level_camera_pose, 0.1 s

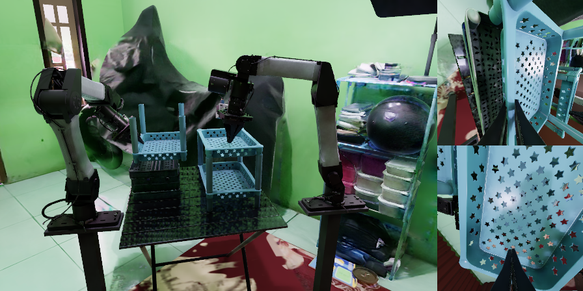R 37 281 935, -19 98 2, 90 17 41, 2. L -300 336 1074, 59 75 29, 76 -64 11, 12. Camera 504, 0 31 95, 100 0 0
R509570484481598502590517541002 L425584519559575529576436511012

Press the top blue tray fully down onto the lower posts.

R512569479481598501588517544001 L425584519559575529576436511000
